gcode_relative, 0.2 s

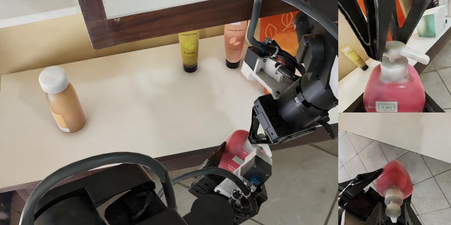R 212 -148 163, 20 36 -91, 25 -92 -31, 30. L 212 -114 95, 78 -61 -17, -62 -68 -40, 68. Camera -114 33 759, 56 -7 -82, -22 -97 -7

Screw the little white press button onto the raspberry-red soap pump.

T1 G91 G1 X0.0 Y0.1 Z0.1 A0.0 B0.0 C0.0 S34.9
T2 G91 G1 X-0.7 Y-1.0 Z-0.2 A0.0 B0.0 C-0.1 S27.9
